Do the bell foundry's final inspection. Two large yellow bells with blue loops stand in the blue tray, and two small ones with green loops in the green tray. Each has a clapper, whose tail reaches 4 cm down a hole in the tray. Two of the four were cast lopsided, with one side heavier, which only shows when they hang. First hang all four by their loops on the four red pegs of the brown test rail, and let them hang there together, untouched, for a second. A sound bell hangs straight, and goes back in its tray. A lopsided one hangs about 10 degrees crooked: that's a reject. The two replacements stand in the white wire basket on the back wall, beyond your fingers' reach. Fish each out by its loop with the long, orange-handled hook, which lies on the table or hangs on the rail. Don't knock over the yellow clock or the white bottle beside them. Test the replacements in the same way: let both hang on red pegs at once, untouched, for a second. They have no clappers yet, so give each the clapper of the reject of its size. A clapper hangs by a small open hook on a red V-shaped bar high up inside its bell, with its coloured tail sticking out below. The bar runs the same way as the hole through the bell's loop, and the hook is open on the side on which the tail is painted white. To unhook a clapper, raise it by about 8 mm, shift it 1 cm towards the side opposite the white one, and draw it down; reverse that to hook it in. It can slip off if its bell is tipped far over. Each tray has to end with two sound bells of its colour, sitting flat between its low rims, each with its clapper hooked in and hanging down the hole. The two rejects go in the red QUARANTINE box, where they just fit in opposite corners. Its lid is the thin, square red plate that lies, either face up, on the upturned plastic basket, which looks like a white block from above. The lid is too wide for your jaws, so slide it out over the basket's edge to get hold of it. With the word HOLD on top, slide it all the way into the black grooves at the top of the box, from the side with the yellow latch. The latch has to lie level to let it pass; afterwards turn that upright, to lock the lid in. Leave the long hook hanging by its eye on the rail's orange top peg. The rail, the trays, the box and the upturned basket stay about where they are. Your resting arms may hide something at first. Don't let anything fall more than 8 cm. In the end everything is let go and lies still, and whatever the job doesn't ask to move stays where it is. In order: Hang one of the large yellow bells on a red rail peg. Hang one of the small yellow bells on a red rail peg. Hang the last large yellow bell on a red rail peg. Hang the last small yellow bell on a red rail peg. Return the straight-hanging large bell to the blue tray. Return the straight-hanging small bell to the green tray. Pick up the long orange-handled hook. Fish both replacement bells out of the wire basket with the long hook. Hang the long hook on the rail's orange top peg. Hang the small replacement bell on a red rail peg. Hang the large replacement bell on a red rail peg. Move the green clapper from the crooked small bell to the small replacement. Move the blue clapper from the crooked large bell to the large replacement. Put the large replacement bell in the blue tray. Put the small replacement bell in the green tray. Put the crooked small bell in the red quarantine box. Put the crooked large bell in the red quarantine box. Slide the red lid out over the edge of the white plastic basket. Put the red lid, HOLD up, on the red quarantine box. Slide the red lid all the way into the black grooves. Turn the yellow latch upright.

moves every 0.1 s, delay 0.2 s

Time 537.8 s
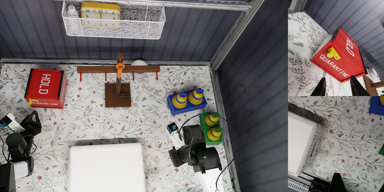C565 R561751308483594528589502546000 L410778350496521598571431517042

L496488498504502500500
L499488499504502500500
L502488500504502501500
L502488501503501501500
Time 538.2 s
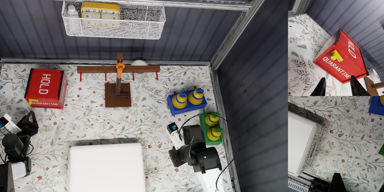C565 R561751308483594528589502546000 L408778350497520598571431517042

L502489501503501501500
L502489500503501500500
L502490500
L501493500
